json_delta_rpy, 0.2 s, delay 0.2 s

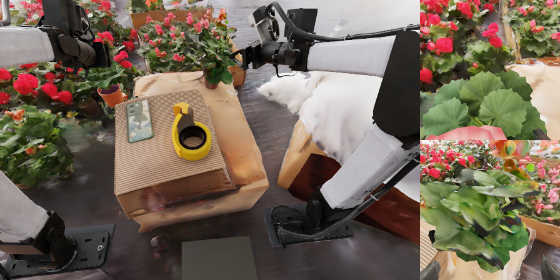R 496 -189 457, 74 56 -37, 60 -80 0, 91. L 519 279 424, 79 9 -61, 10 -99 -1, 67. Camera -77 -1 790, 57 -11 -82, -11 -99 5

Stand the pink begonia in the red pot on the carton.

{"right": {"grip": 1.00}, "left": {"position": {"x": 7.1, "y": -28.4, "z": 3.5}, "rotation": {"roll": 0.0, "pitch": 0.2, "yaw": -2.7}, "grip": 0.70}}
